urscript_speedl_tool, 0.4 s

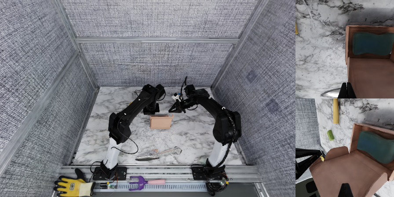R 155 710 472, -80 59 -8, 59 81 5, 0. L 20 714 447, 0 100 6, 100 0 5, 1. Camera 881, 0 77 64, 100 0 0

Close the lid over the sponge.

speedl(in_tool([0.001, -0.001, -0.001, 0.00, 0.00, -0.01]), a=5) # right
rq_move(255) # right
speedl(in_tool([0.000, 0.001, 0.001, 0.00, 0.00, 0.00]), a=5) # left
rq_move(255) # left
